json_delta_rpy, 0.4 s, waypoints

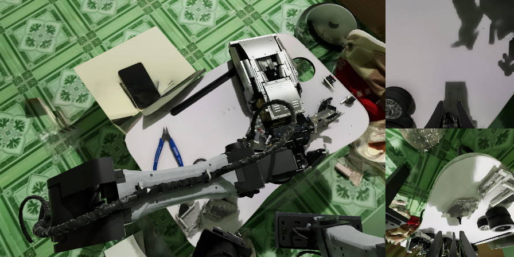R -9 -57 80, 31 -10 -95, 36 93 2, 22. L 125 -86 37, 8 -6 -100, -37 -93 2, 18. Camera 59 -3 728, 26 4 -97, 4 -100 -2

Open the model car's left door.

{"right": {"position": {"x": -27.6, "y": -38.6, "z": 38.8}, "rotation": {"roll": 0.6, "pitch": 5.3, "yaw": -1.0}}, "left": {"position": {"x": 19.6, "y": 9.1, "z": 41.0}, "rotation": {"roll": -1.6, "pitch": -1.7, "yaw": -15.2}, "grip": 0.20}}
